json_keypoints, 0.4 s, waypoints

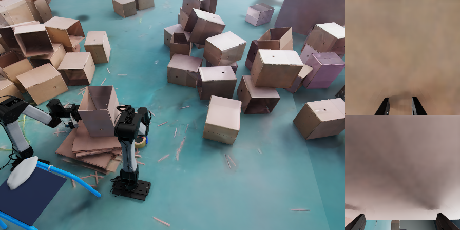R 361 -132 173, 22 98 1, -2 -1 100, 84. L 322 52 172, 24 -97 0, 2 0 -100, 28. Camera -362 -605 1079, 64 13 -76, 20 -98 1
{"right": {"points": [335.2, -248.7, 171.3, 362.3, -131.2, 120.8, 359.8, -131.8, 224.5]}, "left": {"points": [293.2, 168.5, 171.8, 322.2, 51.9, 148.0, 321.4, 51.9, 196.3]}}

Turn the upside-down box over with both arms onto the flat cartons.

{"right": {"points": [333.2, -269.0, 165.2, 364.4, -153.2, 113.5, 366.5, -153.7, 216.5]}, "left": {"points": [292.3, 187.7, 164.5, 329.6, 74.0, 138.7, 330.5, 73.7, 187.1]}}
